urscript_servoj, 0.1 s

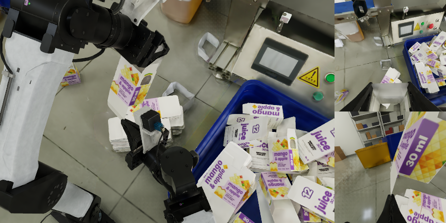R joints 58 96 51 42 -22 12, 210 231 236, 18 98 -5, 95 -19 -24, 2. L joints 13 88 121 -83 18 17, 339 245 387, 67 -16 -72, -19 -98 3, 63. Camera 59 -5 802, 37 28 -89, 61 -79 0
servoj([1.0174, 1.6741, 0.8825, 0.7406, -0.3778, 0.2130]) # right
rq_move(250) # right
servoj([0.2320, 1.5362, 2.1086, -1.4405, 0.3137, 0.2906]) # left
rq_move(85) # left

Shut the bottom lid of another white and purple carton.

servoj([0.9685, 1.6954, 0.8996, 0.7560, -0.4283, -0.4244]) # right
rq_move(253) # right
servoj([0.2320, 1.5362, 2.1086, -1.4405, 0.3145, 0.2906]) # left
rq_move(91) # left
